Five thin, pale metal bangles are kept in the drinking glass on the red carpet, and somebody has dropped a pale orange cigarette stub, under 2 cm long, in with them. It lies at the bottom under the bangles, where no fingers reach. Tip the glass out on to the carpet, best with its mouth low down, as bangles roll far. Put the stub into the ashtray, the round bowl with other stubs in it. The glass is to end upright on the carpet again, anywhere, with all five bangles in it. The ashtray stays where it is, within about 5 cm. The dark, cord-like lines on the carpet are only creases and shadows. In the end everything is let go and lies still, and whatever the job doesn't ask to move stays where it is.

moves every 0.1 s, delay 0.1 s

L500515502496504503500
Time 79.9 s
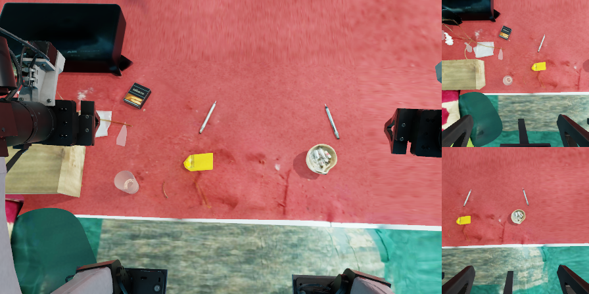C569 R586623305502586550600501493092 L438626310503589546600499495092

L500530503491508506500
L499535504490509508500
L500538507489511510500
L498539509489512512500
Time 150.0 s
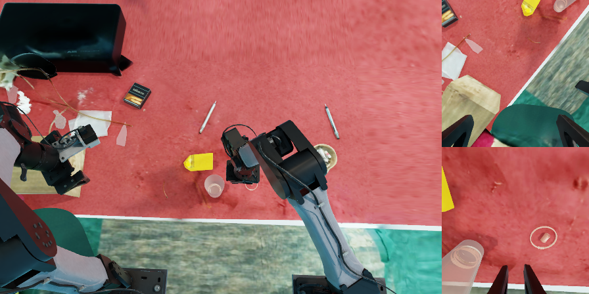C569 R520760319496600501600504496019 L416691309523596515557499418091

R512512500498501495500
R512511500498501496500
R512510501498501496500
R512510501499501496500
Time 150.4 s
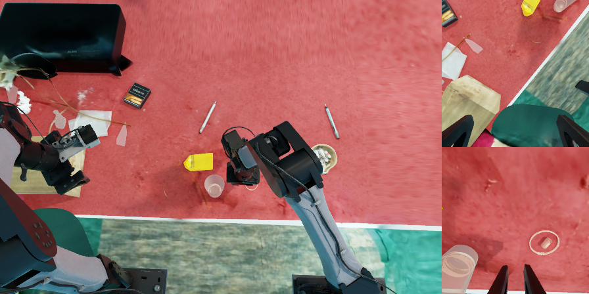C569 R520764318497600500600503497019 L416691309523596515557499418091

R511510501499501496500
R511508501499501496500
R510505502499501497500
R510503502500501497500
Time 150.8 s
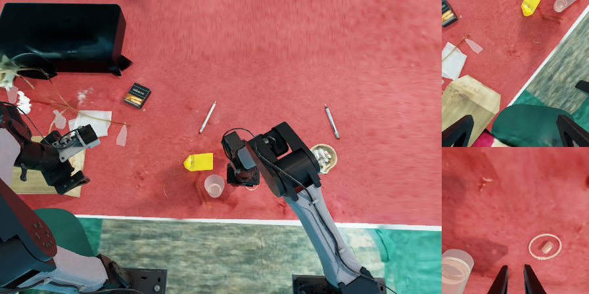C569 R521767318498600499600502497019 L416691309523596515557499418091

R510502502500501497500
R510502502499501497500
R511502501499501497500
R511502500499502497500
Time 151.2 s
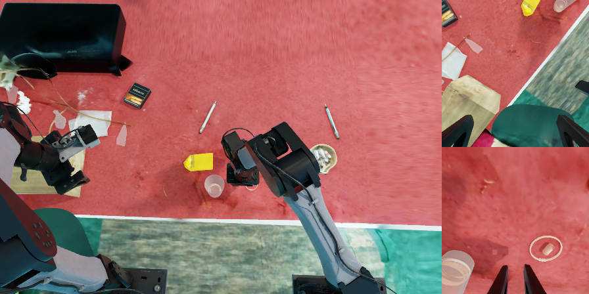C569 R521767318497600500600503497019 L416691309523596515557499418091

R511502500499502496500
R511502500499502496500
R511502500499502496500
R511502499499502496500
R511502499499502497500
R510502499498501497500
R509502499498501497500
R509502498498501497500
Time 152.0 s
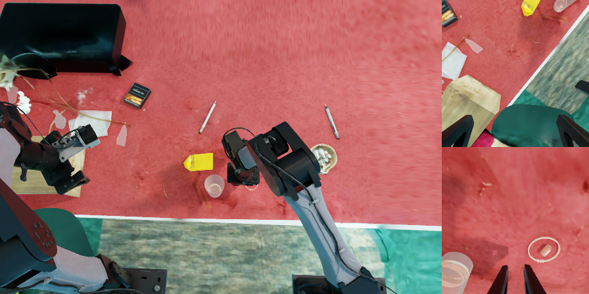C569 R521767319498600501600502497019 L416691309523596515557499418091

R508501498498501497500
R509501497498501497500
R509501497498501497500
R509501497498501497500
R509501497498501497500
R509501497498501497500
R508501496498501497500
R506501496498501498500
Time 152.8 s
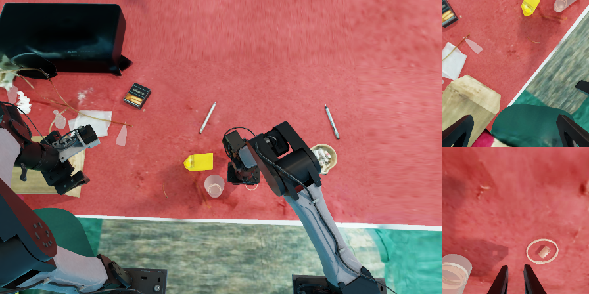C569 R522767320499600501600501496019 L416691309523596515557499418091

R504501495
R503501495
R503501495
R505504495
R506506496
R507508496
R507509498
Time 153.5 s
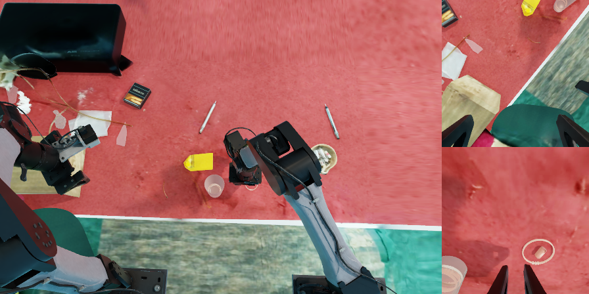C569 R523768319500600500600500496019 L416691309523596515557499418091

R505508500
R502507502
R499507503
R497508505
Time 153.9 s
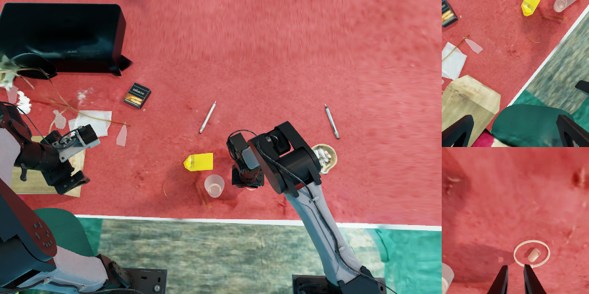C569 R526771317501600498600499495019 L416691309523596515557499418091

R497509505
R497509505
R497509505
R496509506
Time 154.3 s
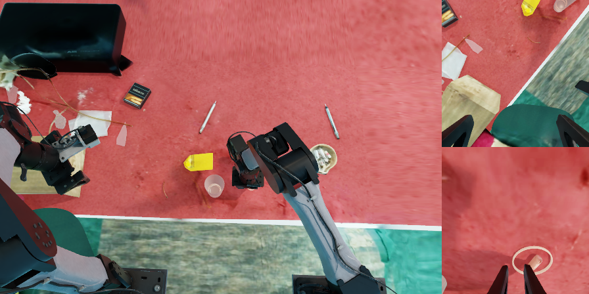C569 R526774317502600497600498495019 L416691309523596515557499418091

R496508507503499501500
R496509507503499501500
R497511504
R500500500500500500500
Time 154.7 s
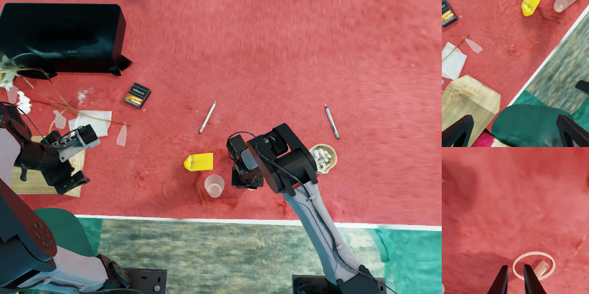C569 R526775317502600497600498495019 L416691309523596515557499418091

hold
R500500500
R499499501
R499498500
R500497500
R500496500
R499495500
R500494500
R500494500
R499495500500500500495
R500497500501500500495
R500497500501500500493
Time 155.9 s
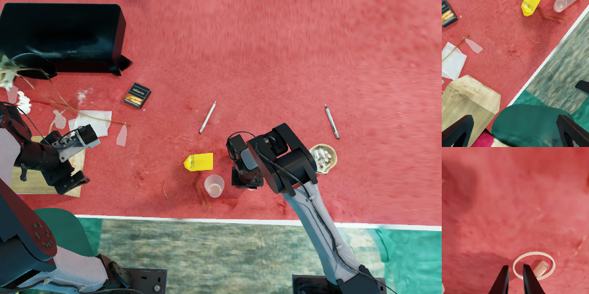C569 R526775317502600496600498495016 L416691309523596515557499418091

R499497500500500500494
R499497500500500500495
R499497500500500500495
R499497500500500500495
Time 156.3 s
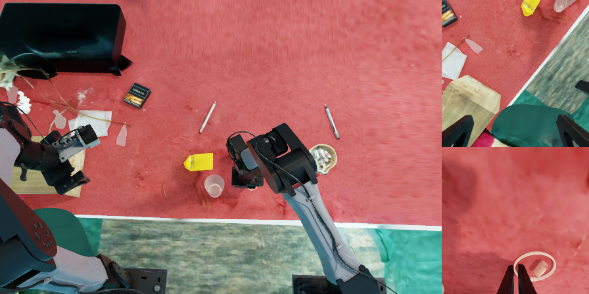C569 R526775318502600496600498495005 L416691309523596515557499418091

R499497499
R499497500
R499497499
R499497500500500500506
R499483501
R498468502
R495450501500500501500
R491434504502500502500
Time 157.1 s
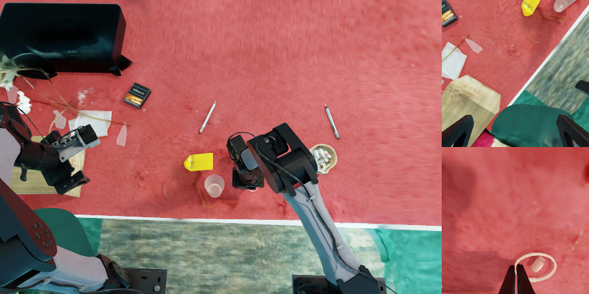C569 R527773316503600495600497495004 L416691309523596515557499418091

R481425507504500508500
R475424504503500512500
R470428496502500515500
R465432490500500517500
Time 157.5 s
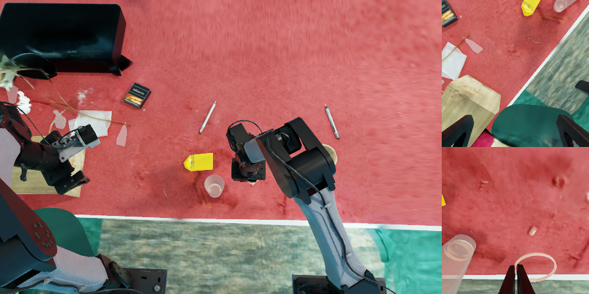C569 R524753319498600499600502495004 L416691309523596515557499418091

R458445484499500517500
R452456482499500516500
R452466481499500515500
R451476480498500515500
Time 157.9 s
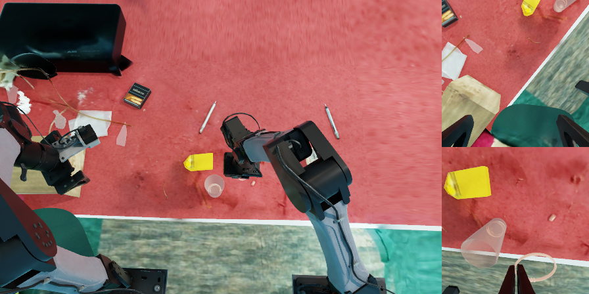C569 R514739317485599501599515496004 L416691309523596515557499418091

R451481484500501515500
R452484489501501515500
R457485494502501514500
R465491500503501512500
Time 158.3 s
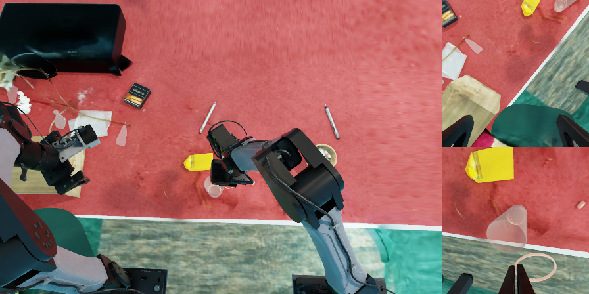C569 R504737310478598498598521497004 L416691309523596515557499418091

R472497503503502510500
R476501504502501509500
R478505503501501507500
R480507501501500507500
